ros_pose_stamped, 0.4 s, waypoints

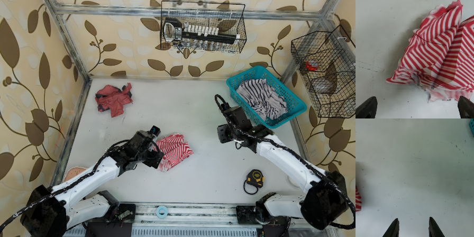R 310 -155 163, 58 16 -80, 29 -96 3, 33. L 231 148 110, 50 -27 -82, -49 -87 -1, 92. Camera -159 46 961, 55 -1 -84, 1 -100 1
right_pose: {position: {x: 0.3096, y: -0.1554, z: 0.1631}, orientation: {x: -0.937, y: -0.145, z: -0.316, w: 0.034}}
right_gripper: {position: 0.0326}
left_pose: {position: {x: 0.2306, y: 0.1476, z: 0.1096}, orientation: {x: 0.923, y: -0.242, z: 0.289, w: 0.072}}
left_gripper: {position: 0.0924}

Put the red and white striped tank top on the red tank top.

right_pose: {position: {x: 0.3055, y: -0.1486, z: 0.1588}, orientation: {x: -0.934, y: -0.161, z: -0.315, w: 0.052}}
right_gripper: {position: 0.0324}
left_pose: {position: {x: 0.2344, y: 0.1277, z: 0.1185}, orientation: {x: 0.913, y: -0.236, z: 0.322, w: 0.080}}
left_gripper: {position: 0.0934}
